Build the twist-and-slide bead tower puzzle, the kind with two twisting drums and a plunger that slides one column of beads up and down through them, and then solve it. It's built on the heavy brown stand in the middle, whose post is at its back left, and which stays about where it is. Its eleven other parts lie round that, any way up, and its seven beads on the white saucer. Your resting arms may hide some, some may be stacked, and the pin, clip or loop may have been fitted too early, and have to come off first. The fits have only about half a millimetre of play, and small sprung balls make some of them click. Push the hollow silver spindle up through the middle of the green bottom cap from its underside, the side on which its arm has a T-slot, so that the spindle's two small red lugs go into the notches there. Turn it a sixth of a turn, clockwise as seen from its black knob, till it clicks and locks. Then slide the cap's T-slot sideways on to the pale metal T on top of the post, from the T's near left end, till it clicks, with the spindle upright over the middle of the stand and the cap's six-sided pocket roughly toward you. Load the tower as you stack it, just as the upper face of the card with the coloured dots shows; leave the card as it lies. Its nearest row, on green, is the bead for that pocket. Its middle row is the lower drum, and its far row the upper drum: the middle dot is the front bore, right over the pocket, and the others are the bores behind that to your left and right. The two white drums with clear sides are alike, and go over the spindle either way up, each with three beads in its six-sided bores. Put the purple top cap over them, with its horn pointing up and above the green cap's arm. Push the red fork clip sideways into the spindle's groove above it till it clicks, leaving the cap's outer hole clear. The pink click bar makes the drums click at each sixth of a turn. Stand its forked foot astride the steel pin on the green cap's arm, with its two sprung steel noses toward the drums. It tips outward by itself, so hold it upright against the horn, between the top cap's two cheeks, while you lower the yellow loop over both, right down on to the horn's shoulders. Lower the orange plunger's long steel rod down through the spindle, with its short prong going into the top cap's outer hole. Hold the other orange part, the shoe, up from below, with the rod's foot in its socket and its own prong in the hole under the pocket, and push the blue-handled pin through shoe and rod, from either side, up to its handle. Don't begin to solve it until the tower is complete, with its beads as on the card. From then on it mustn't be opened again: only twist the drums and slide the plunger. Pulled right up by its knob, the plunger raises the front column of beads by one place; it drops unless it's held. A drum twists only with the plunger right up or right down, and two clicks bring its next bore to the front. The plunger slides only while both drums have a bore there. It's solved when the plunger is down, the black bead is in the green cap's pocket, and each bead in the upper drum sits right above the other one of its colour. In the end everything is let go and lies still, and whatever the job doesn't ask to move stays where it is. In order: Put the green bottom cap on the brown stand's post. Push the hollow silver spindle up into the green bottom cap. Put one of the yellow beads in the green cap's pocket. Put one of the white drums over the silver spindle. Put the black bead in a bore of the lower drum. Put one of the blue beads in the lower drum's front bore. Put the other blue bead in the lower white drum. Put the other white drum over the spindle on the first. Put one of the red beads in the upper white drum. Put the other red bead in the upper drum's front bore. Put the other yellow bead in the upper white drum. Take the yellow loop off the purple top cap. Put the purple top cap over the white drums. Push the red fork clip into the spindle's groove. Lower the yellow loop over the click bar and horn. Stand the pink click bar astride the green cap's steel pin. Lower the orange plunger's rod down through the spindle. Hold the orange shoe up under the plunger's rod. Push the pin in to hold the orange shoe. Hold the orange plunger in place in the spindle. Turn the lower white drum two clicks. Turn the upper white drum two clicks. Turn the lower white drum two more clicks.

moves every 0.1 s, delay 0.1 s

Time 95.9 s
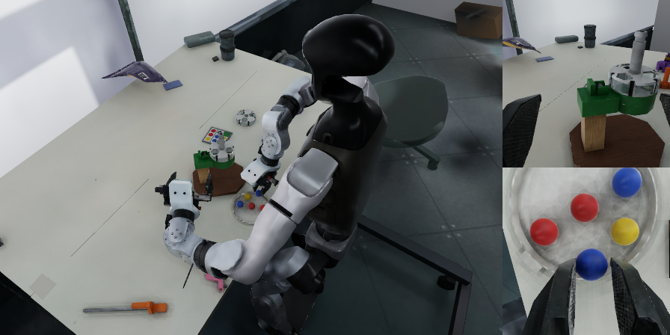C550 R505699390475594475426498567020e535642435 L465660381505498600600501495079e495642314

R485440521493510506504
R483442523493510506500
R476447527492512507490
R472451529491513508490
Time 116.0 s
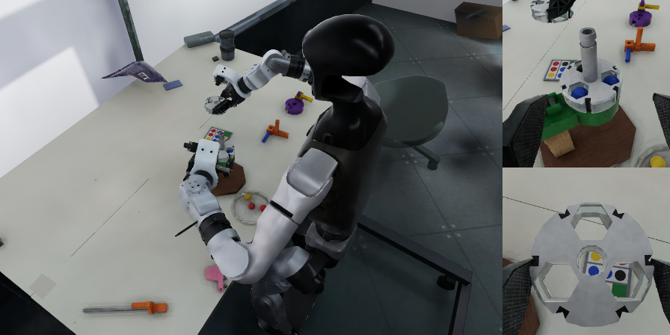C550 R473666449428568509520508598071e548634445 L480658395519529594597509477069e497642313

R491474471500484503490 L504497494515495498500
R492474467500482503490 L505498492515494497500
R494479472500485502490 L505499493513495497500
R496480472501484502490 L505499493514495497500
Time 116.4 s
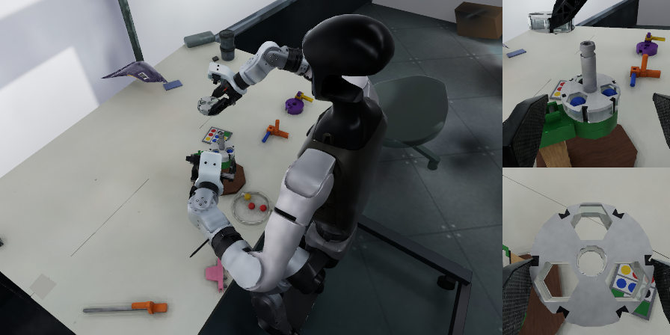C550 R470658438426567494500508600071e545630445 L481657393513511599599509486069e503648312

R498479468502481501490 L506499491516494496500
R498483476501486502490 L507500492512495497500
R501486476502486501490 L508500491513495497500
R504486471502483500490 L509500490516495496500
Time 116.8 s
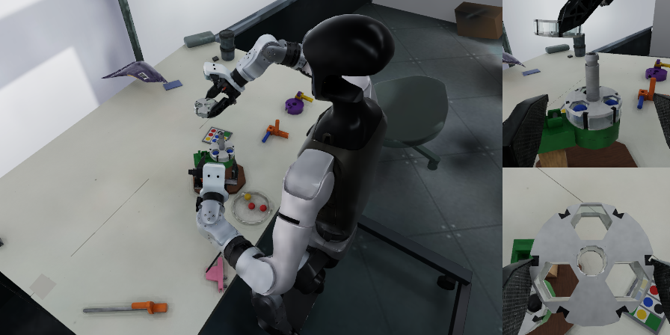C550 R469653429428567482481507598071e542626445 L482656390505494600600507495069e510653312

R508486466504478499490 L511501487519493495500
R511490467504478499490 L511500485519493495500
R508495479503486499490 L510500490513496497500
R509497484503488499490 L507501495506499498500
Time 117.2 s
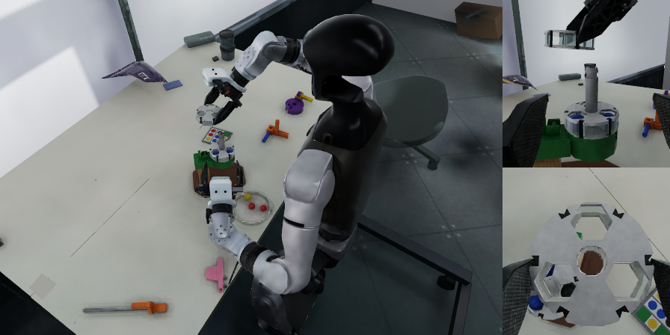C550 R472650419436570468458503591071e540622445 L483656387496473596600502505069e517658315

R509498485504488499490 L507502498
R511499483504487499490 L507502499
R506498489502492500490 L507501500
R505500493501494500490 L507502500
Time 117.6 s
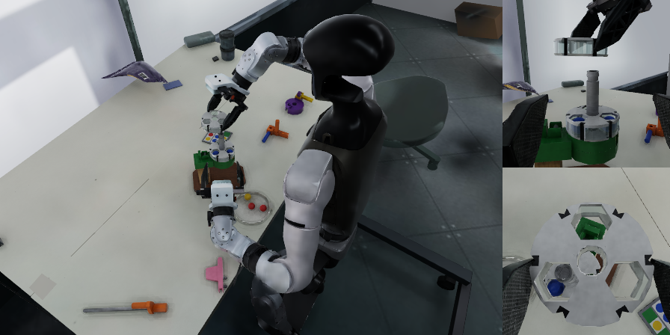C550 R476651413444573462446501584071e540620445 L483656386495470595600503506069e519659316

R503501495501495501490 L506501501
R503501495502495501490 L503500500
R502500495501496502490
R502501495501497501490
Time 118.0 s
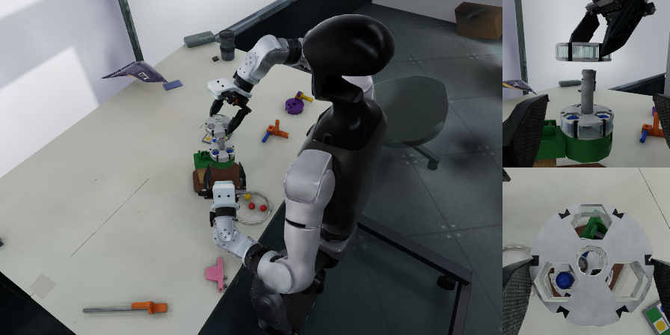C550 R478653412447575461441500581071e540620445 L485656386495470595600501505069e519659315

R501501495500497501490
R501502495500497501490
R500500496
R498497497
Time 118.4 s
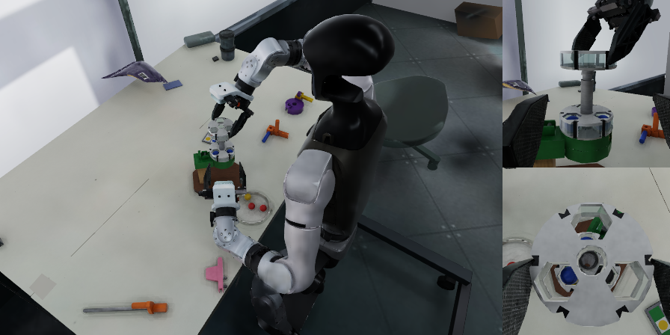C550 R480654411449577460438500579071e540621445 L485656386495470595600501505069e519659315

R497496499
R497496499
R497495499
R497495499
R497496499
R498497500
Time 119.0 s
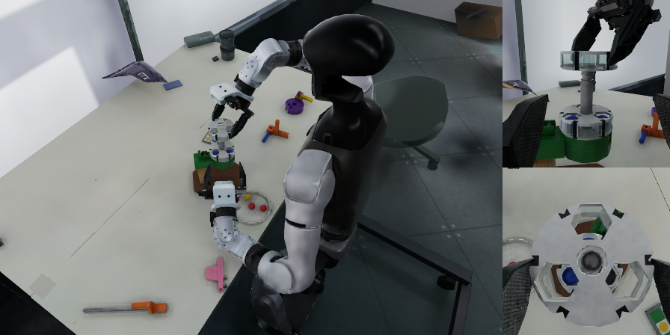C550 R480654410449576460437499578071e540621445 L485656386495469595600501505069e519659315

R499498500
hold
hold
hold
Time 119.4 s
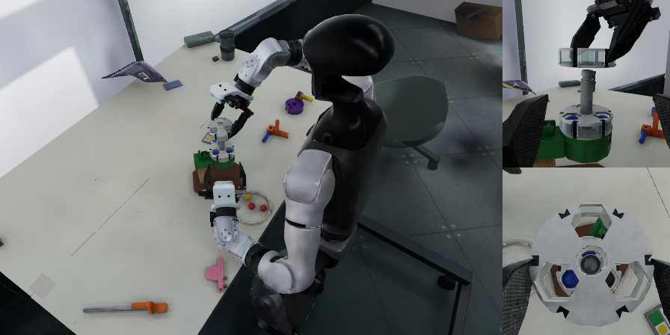C550 R480654410449575459437499578071e540621445 L485656386495469595600501505069e519659315

hold
R501501500
R502502499
R502501500
hold
R501501499
R501502499
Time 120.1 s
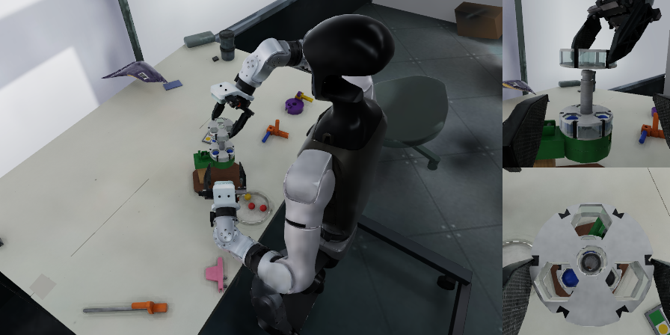C550 R480654410449575459437499578071e541621445 L485656386495469595600501505069e519659315

R501503499
R500503499
R500503499
R500503499
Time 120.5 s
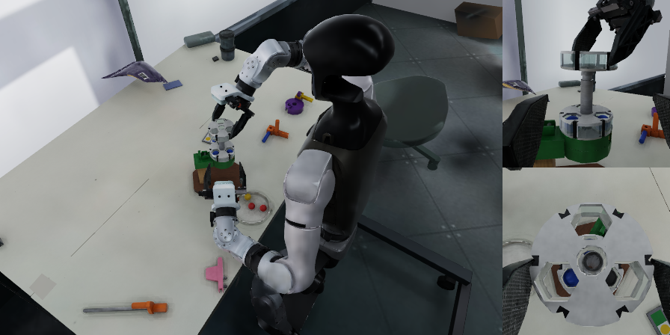C550 R480655410449575459437500578071e541622445 L485656386495469595600501505069e519659315

R500504499
R500504499
R500505499
R500506500
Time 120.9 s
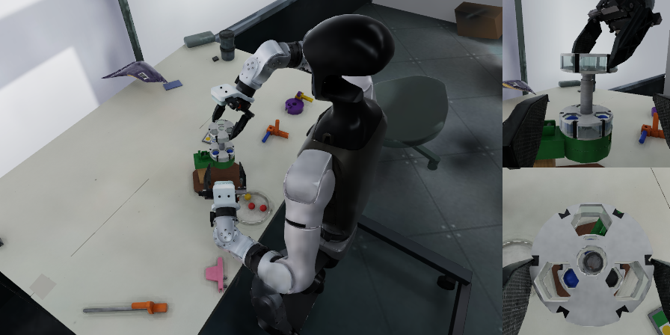C550 R480655410449575459437500578071e541622445 L485656386495469595600501505069e519659315

R500509500
R500511500
R500511500
R499509499
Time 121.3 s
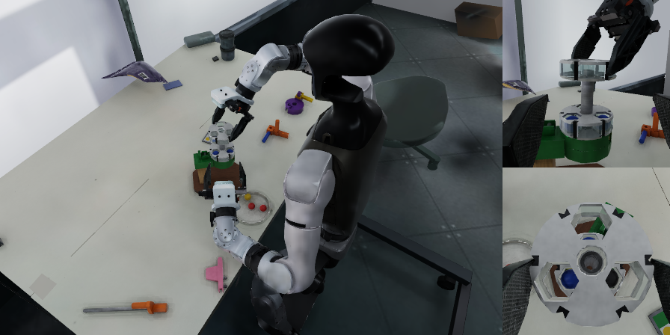C550 R480658410449575459437500578071e541623445 L485656386495470595600501505069e519659315

R499509500
R499509499
R499508499
R500509499
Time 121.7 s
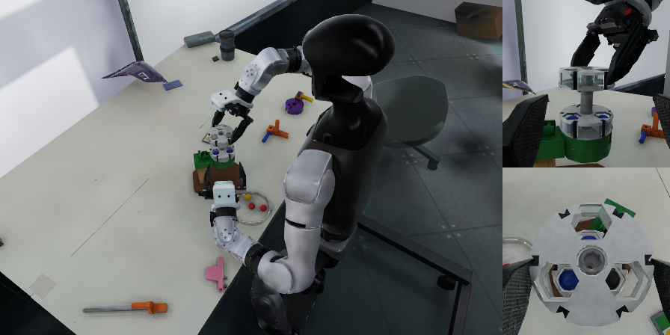C550 R480660410449575459437500578071e541625445 L485656386495470595600501505069e519659315

R500508500
R500508499
R499509499
R500509499
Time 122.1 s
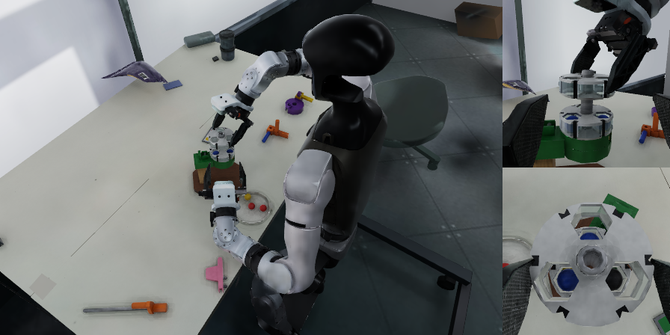C550 R480663410449575459437500578071e542626445 L485656386495470595600501505069e519659315

R500508499
R500508499
R500508499
R500509499
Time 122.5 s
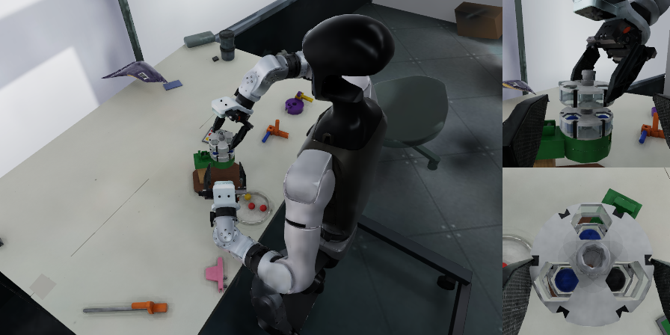C550 R480665410449575459437500578071e542628445 L485656386495470595600501505069e519659315

R499509499
R499507499
R500507499
R500507499
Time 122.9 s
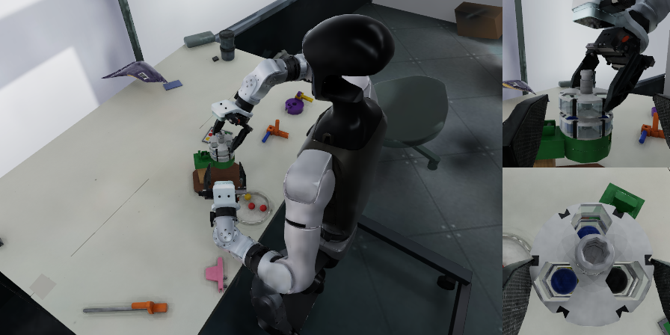C550 R479668410449575459438500578071e542629444 L485656386495470595600501505069e519659315

R500505499
R500502499
hold
hold
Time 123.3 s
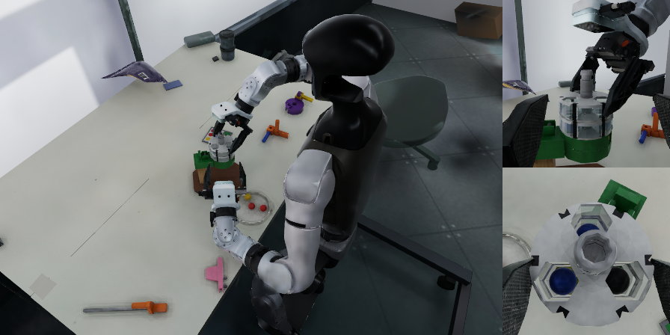C550 R479669410449575459438500578071e542630444 L485656386495470595600501505069e519658315

R500501499500499500514 L490500489495498499500
R500501499500499500512 L480500479490496499500
R501501500500500500508 L482498482492496499500
R501502500 L480497483492495499500
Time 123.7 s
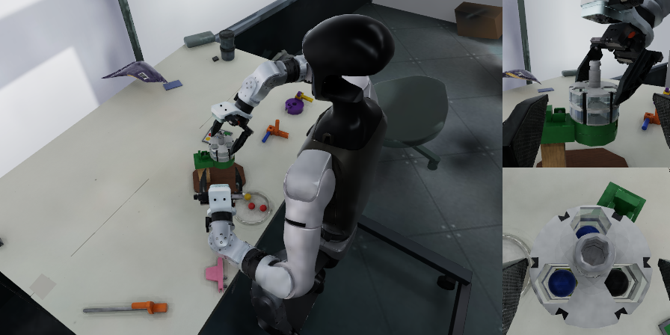C550 R479669410448575459437499578082e542630444 L482657381494477597600501507069e518655311

L478498479489494498500
R504497502 L472498473486494498500
R507492505 L469497471487494498500
R506492504 L477496480492495499500
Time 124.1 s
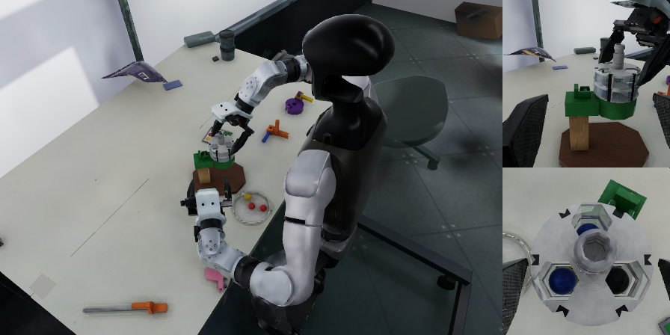C550 R480669410448575460437499578082e542629445 L474657374488492599599501512069e516648306

R504492502 L486498488497496499500
R503492501 L494498496
R504492503 L496499497
R504492502 L496499498
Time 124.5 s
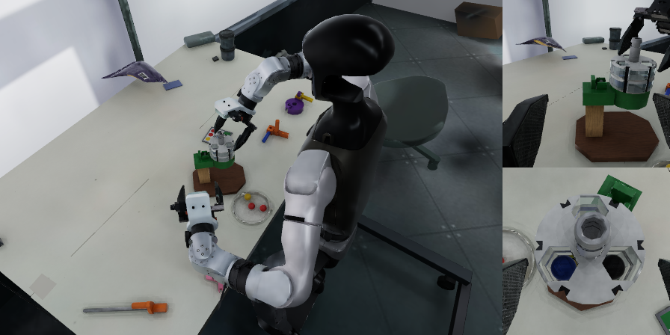C550 R482667412448576460438499578082e544628446 L471657370485497599599500515069e515645304

R503493502 L496499498
R503493502 L497500498
R504491504 L498499499
R506488505
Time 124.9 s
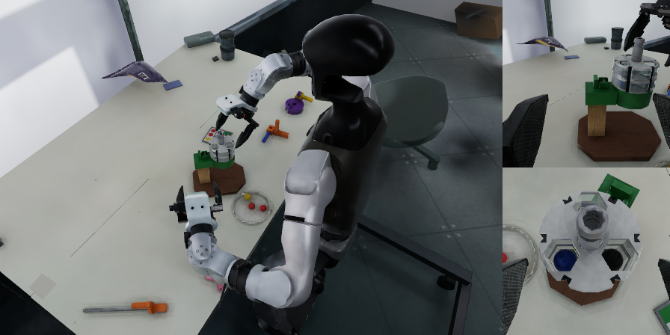C550 R483665413448576460437499578082e545627446 L470656370484497599599500516069e515645304

R514482506502496499460
R521478505504493497460
R525480499508488495464
R526486491510485493483
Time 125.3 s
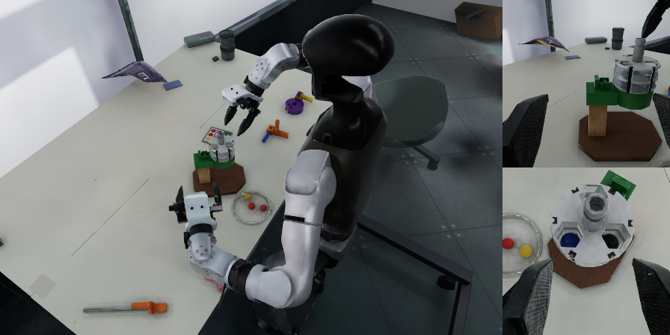C550 R488658415452578460433497574043e548621448 L470656370484497599599500516069e515645304

R525494485512483492494
R522500484513484492500
R518506479512483493500
R515510476512483494500
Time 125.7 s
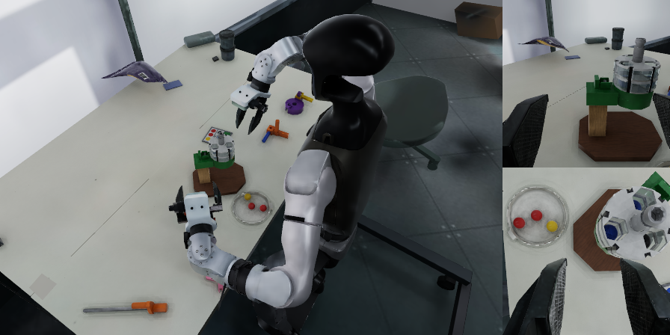C550 R495655410464585461420494560032e546615447 L470656370484497599599500516069e515645304

R510515474512483495500
R508518473512483496500
R504523474511483497500
R502525475511482497500
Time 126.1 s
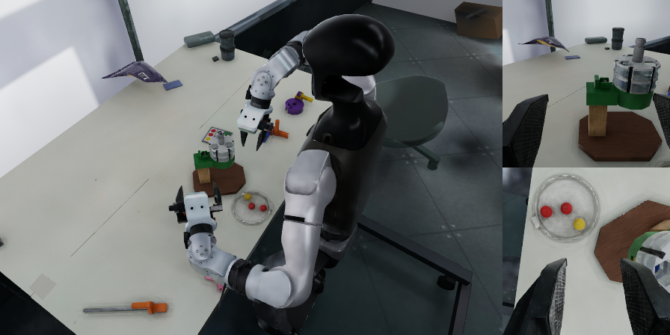C550 R499659398480592466407493537032e536614442 L470656370484497599599500516069e515645304

R499529477510482498500
R497531478509482499500
R496535483508481498500
R495536486508480498500
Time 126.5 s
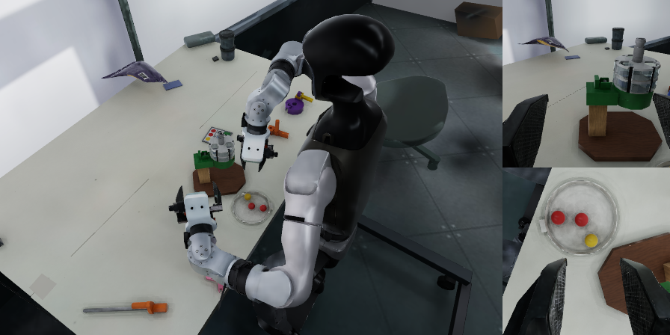C550 R501670386492596473401494509032e524616432 L470656370484497599599500516069e515645304

R495536493507482499500
R496532497505484499500
R497527501504487499500
R498523503503489499500
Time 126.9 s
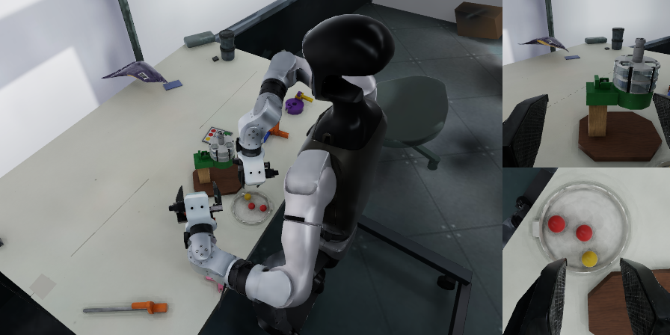C550 R500681382499598479401496486032e520619426 L470656370484497599599500516069e515645304

R499519505502491499500
R499515505501493499500
R500512504501494499500
R500511503501495500500
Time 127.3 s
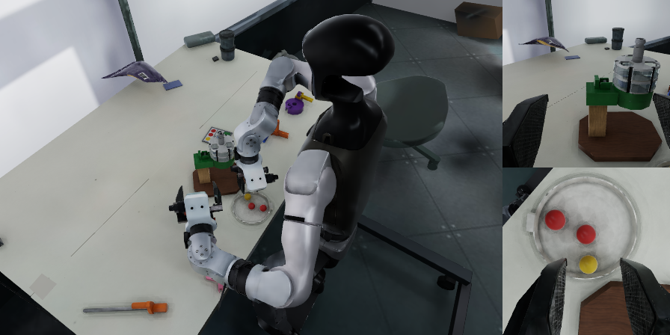C550 R500687383503598481403498476032e519621424 L470656370484497599599500516069e515645304

R500510503501495500500
R500510503501495499500
R500510503502496499500
R500508503501497499500
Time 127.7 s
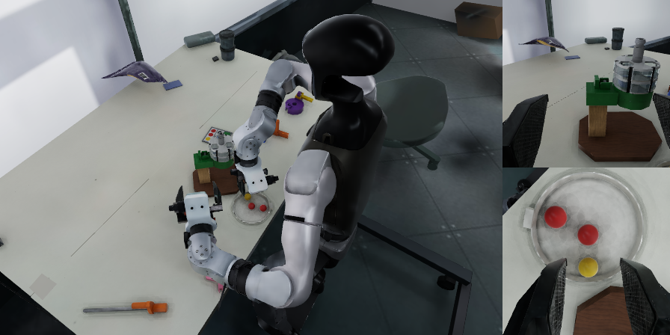C550 R500690384505598482405499470032e519623424 L470656370484497599599500516069e515645304

R500505503
R500502502
R500502502
R500501502
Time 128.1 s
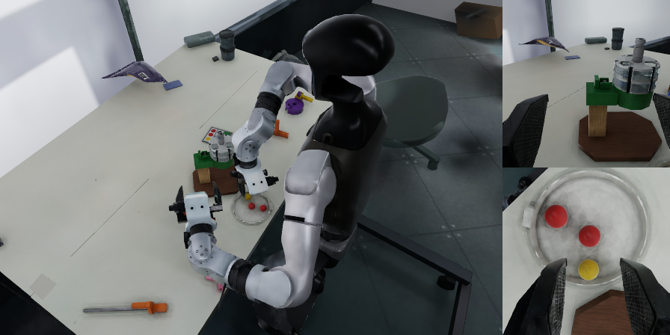C550 R500691384506598482405499467032e519623424 L470656370484497599599500516069e515645304

R500501502
R500501502
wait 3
R500510499
R500518498
R500521498
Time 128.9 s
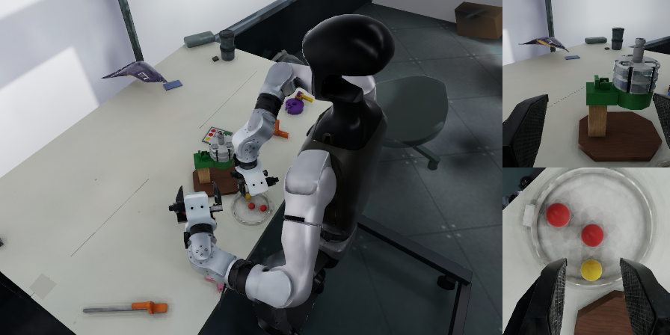C550 R501694384507598482405501468032e519625423 L470656370484497599599500516069e515645304

R499517499
R499514499
R500511498
R500509498
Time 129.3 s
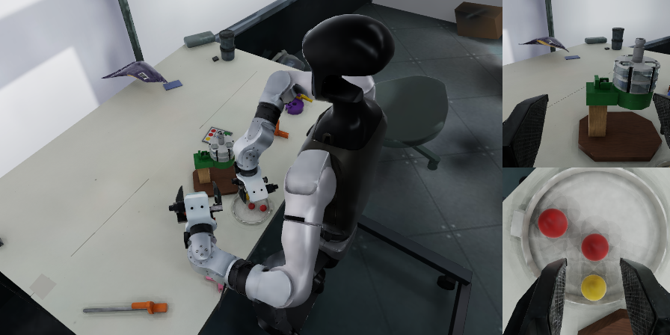C550 R501700384507598483405501468032e519629422 L470656370484497599599500516069e515645304

R500507498
R500507498
R500508498
R500508498
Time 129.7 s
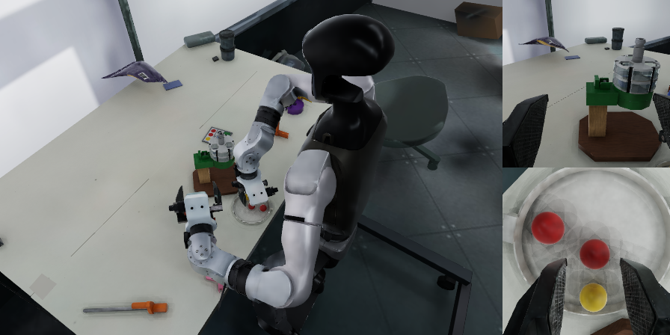C550 R501702384506598483405501468032e519631421 L470656370484497599599500516069e515645304

R500505498
R500502498
R501501498
hold
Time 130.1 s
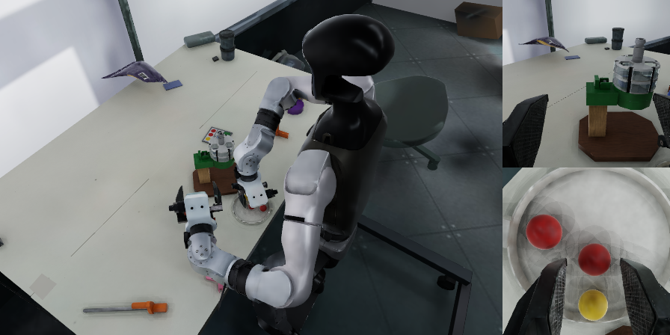C550 R501704383506598483405500468032e519632420 L470656370484497599599500516069e515645304

R501500499500500500480
R501500499500500500480
R501500499500500500490
R501500499500499500493
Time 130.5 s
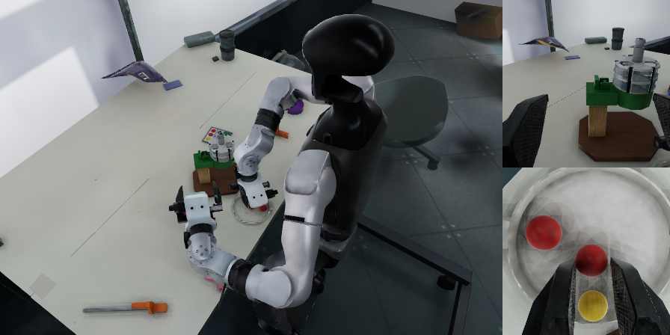C550 R501704383506598483405500468020e519632420 L470656370484497599599500516069e515645304

R501500499500499500493
R501500499500500500493
hold
hold
hold
